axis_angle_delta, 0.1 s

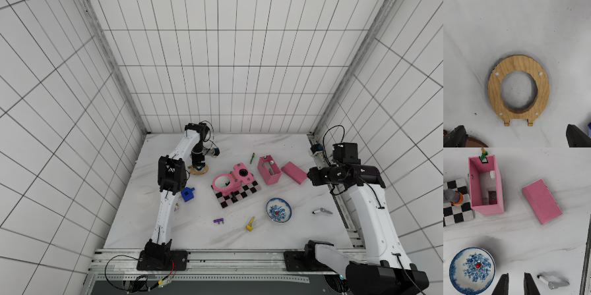R 268 -305 249, 52 12 -85, 20 -98 -1, 16. L 459 193 69, -2 8 -100, -98 -18 0, 93. Camera -119 57 882, 64 1 -76, 0 -100 0

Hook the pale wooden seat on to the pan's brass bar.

right position: 0.0 0.0 0.0; rotation: 0.36 0.92 0.14 0.1; gripper: 1.6
left position: 0.0 0.0 -1.7; rotation: -0.25 -0.96 0.09 0.3; gripper: 9.3
